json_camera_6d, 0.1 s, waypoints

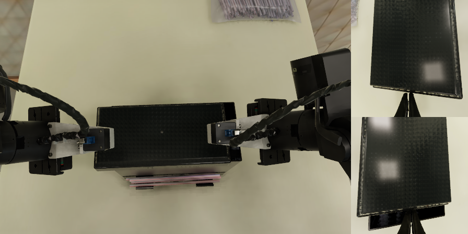R 106 27 523, -56 6 83, -4 -100 5, 4. L -153 36 508, 50 2 87, 3 100 -4, 4. Camera 670, 2 -37 -93
{"right": {"position": [0.106, 0.027, 0.523], "rotation": [-0.830, 0.000, -0.558, -0.036, -0.998, 0.053], "gripper": 0.004}, "left": {"position": [-0.153, 0.036, 0.508], "rotation": [0.867, -0.048, -0.496, 0.034, 0.999, -0.038], "gripper": 0.004}}

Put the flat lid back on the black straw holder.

{"right": {"position": [0.116, 0.020, 0.517], "rotation": [-0.836, 0.029, -0.548, -0.028, -1.000, -0.010], "gripper": 0.003}, "left": {"position": [-0.154, 0.034, 0.499], "rotation": [0.845, -0.034, -0.533, 0.034, 0.999, -0.010], "gripper": 0.004}}
